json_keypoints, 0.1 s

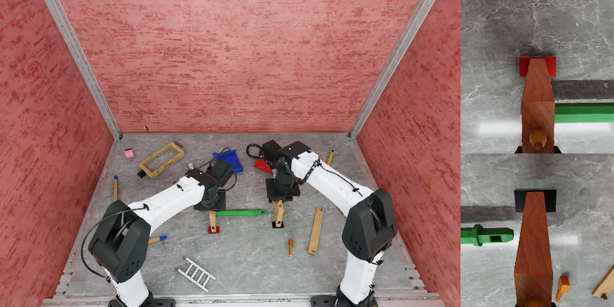R 306 -130 136, 0 -4 -100, 0 -100 4, 16. L 309 101 98, 26 -3 -97, 0 -100 4, 16. Camera -101 51 885, 63 -2 -77, -1 -100 1
{"right": {"points": [306.2, -125.7, 256.2, 305.6, -112.1, 135.6, 305.7, -147.9, 136.9]}, "left": {"points": [277.6, 104.7, 213.8, 308.8, 82.6, 98.7, 308.7, 118.5, 97.3]}}

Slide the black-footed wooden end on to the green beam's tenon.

{"right": {"points": [306.8, -125.8, 253.6, 306.6, -119.9, 133.3, 306.6, -139.9, 134.0]}, "left": {"points": [277.6, 104.7, 213.8, 308.7, 90.6, 98.4, 308.7, 110.5, 97.6]}}
